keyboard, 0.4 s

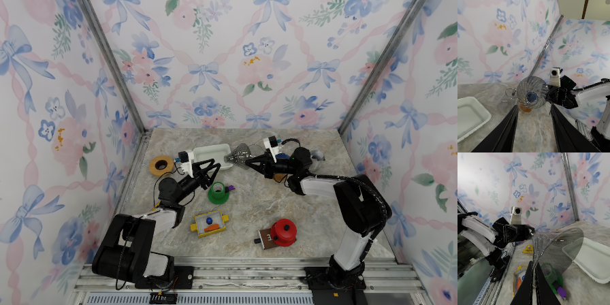R 82 642 466, -100 -7 6, 2 40 92, 4. L -49 626 448, 76 -19 62, 48 -48 -73, 49. Camera 879, 1 78 63, 100 -1 0

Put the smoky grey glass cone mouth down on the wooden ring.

R> r1 x4 L> r1
